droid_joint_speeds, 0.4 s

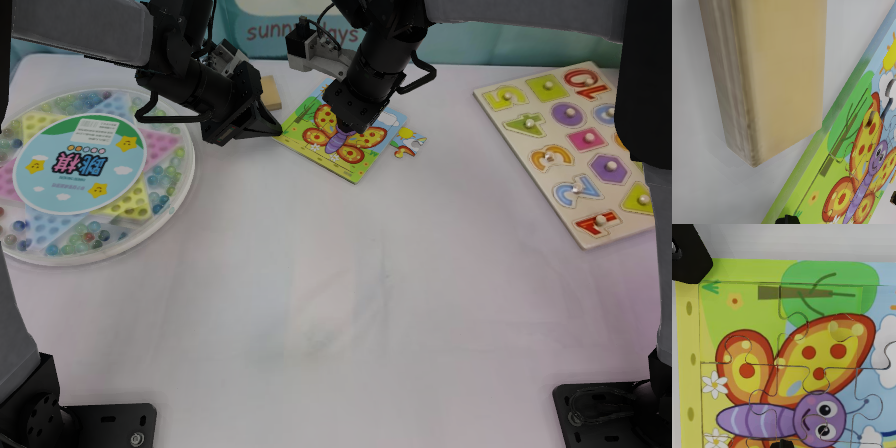R joints 36 128 102 -48 -6 -19, 389 -5 38, 15 26 -96, 82 -57 -3, 0. L joints -15 119 73 -19 38 -35, 403 96 17, 14 -66 -73, 14 -72 68, 0. Camera -61 44 533, 50 -5 -86, -5 -100 3

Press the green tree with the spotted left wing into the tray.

[0.17, -0.42, -0.65, 0.31, 0.09, 0.28, 1.00, 0.00, 0.00, 0.00, 0.00, 0.00, 0.00, 1.00]
